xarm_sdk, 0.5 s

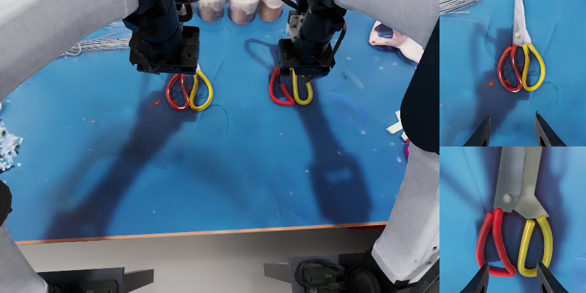R 415 -198 37, 2 0 -100, 1 -100 0, 50. L 381 54 126, 24 -2 -97, -10 -99 0, 47. Camera 58 0 543, 37 -5 -93, -6 -100 3
right.set_servo_cartesian([415.2, -197.9, 36.8, -179.9, -1.1, 0.6])
right.set_gripper_position(466)
left.set_servo_cartesian([380.7, 54.5, 126.4, -180.0, -13.7, -5.9])
left.set_gripper_position(435)

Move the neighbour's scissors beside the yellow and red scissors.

right.set_servo_cartesian([412.9, -198.0, 26.2, -179.9, 0.5, 0.6])
right.set_gripper_position(471)
left.set_gripper_position(436)
